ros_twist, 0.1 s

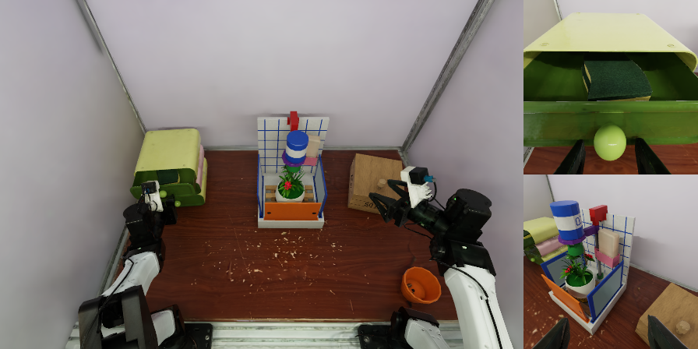R 300 -252 307, 79 57 -22, 58 -81 -1, 68. L 361 380 173, 95 8 -31, 9 -100 1, 45. Camera -117 54 883, 63 2 -78, 1 -100 -1

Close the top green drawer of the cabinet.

right_twist: {linear: {x: 0.000, y: 0.000, z: 0.000}, angular: {x: 0.00, y: 0.00, z: 0.00}}
right_gripper: {position: 0.068}
left_twist: {linear: {x: 0.069, y: 0.006, z: -0.008}, angular: {x: -0.02, y: 0.06, z: 0.00}}
left_gripper: {position: 0.045}
